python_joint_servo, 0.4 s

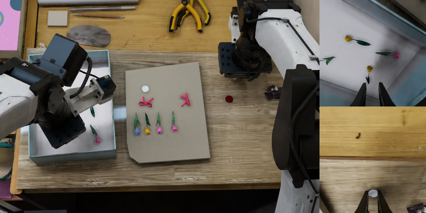R joints 1 127 92 -54 0 1, 410 -140 13, 2 1 -100, 21 -98 0, 16. L joints -26 80 42 -48 3 32, 213 174 49, 6 -6 -100, -73 -69 0, 22. Camera 2 0 851, 34 1 -94, 18 -98 6
right.servo_j([0.022, 2.212, 1.614, -0.949, -0.002, 0.012])
right.gripper.move(0.016)
left.servo_j([-0.456, 1.396, 0.733, -0.836, 0.047, 0.562])
left.gripper.move(0.022)

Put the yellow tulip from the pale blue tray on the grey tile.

right.servo_j([0.023, 2.212, 1.608, -0.950, 0.003, 0.013])
right.gripper.move(0.008)
left.servo_j([-0.440, 1.405, 0.692, -0.732, 0.093, 0.595])
